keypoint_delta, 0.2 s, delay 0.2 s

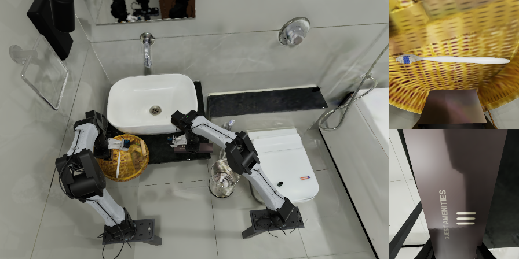R -29 946 462, 3 100 -2, 2 2 100, 40. L -428 900 415, -11 99 -2, 14 -1 -99, 46. Camera 986, -2 86 52, 100 2 0

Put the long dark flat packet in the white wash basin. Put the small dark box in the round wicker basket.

R498524501498502508498500499 L500500498496499503498499494
